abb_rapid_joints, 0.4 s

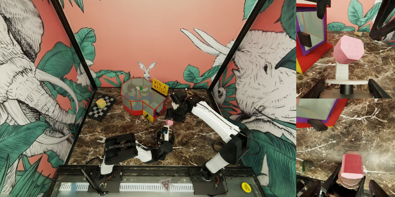R joints 32 93 90 -71 -9 39, 277 -93 194, 14 28 -95, -7 -95 -29, 71. L joints -76 111 44 50 -55 -22, 236 -80 115, 92 -35 -17, -32 -93 15, 65. Camera -122 58 874, 65 0 -76, 1 -100 1
T_ROB_R: MoveAbsJ [32.4,93.4,89.6,-71.0,-9.1,39.0], vmax, fine, tool0;
T_ROB_R: g_MoveTo 70.8;
T_ROB_L: MoveAbsJ [-75.8,110.6,44.0,49.9,-55.0,-22.4], vmax, fine, tool0;
T_ROB_L: g_MoveTo 65.3;

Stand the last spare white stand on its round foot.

T_ROB_R: MoveAbsJ [33.4,95.1,83.1,-64.6,-6.9,41.0], vmax, fine, tool0;
T_ROB_R: g_MoveTo 70.2;
T_ROB_L: MoveAbsJ [-75.8,110.6,44.0,49.8,-54.7,-22.4], vmax, fine, tool0;
T_ROB_L: g_MoveTo 54.8;
